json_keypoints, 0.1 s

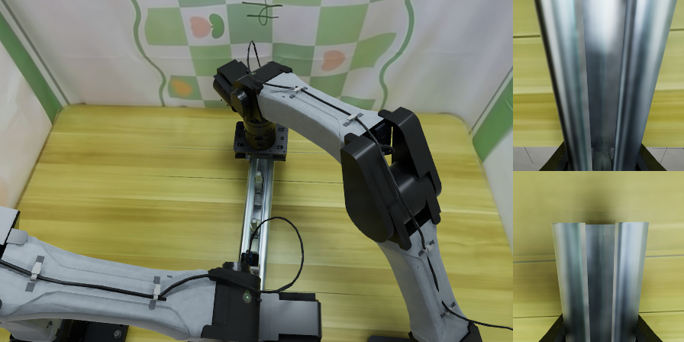R 366 -4 46, 15 -1 -99, -1 -100 1, 53. L 11 -2 51, -1 0 -100, 0 -100 0, 53. Camera -52 -44 695, 50 7 -86, 9 -100 -3
{"right": {"points": [347.3, -2.2, 164.6, 366.3, 32.7, 45.6, 365.6, -40.0, 46.4]}, "left": {"points": [11.9, -2.2, 171.3, 11.0, -38.3, 51.2, 11.1, 34.3, 51.3]}}

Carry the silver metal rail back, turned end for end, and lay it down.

{"right": {"points": [348.3, -5.8, 216.5, 377.0, 13.4, 100.5, 376.3, -18.8, 99.4]}, "left": {"points": [13.5, -3.8, 216.1, 10.8, -30.0, 98.0, 11.6, 1.6, 95.2]}}
